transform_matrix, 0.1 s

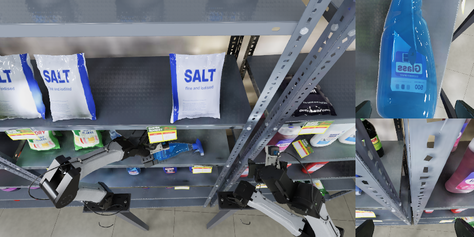R 104 -357 594, 84 0 -54, 0 -100 1, 92. L 212 86 448, 23 -43 -87, -97 -21 -15, 92. Camera -192 -24 1358, 55 0 -83, -2 -100 -1
right matrix: 0.541 0.000 0.841 0.104 0.007 -1.000 -0.004 -0.357 0.841 0.008 -0.541 0.594; gripper: 0.092
left matrix: 0.123 -0.965 0.231 0.212 -0.875 -0.215 -0.434 0.086 0.468 -0.149 -0.871 0.448; gripper: 0.092

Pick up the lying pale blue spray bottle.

left matrix: 0.082 -0.970 0.230 0.224 -0.861 -0.185 -0.473 0.070 0.501 -0.159 -0.850 0.455
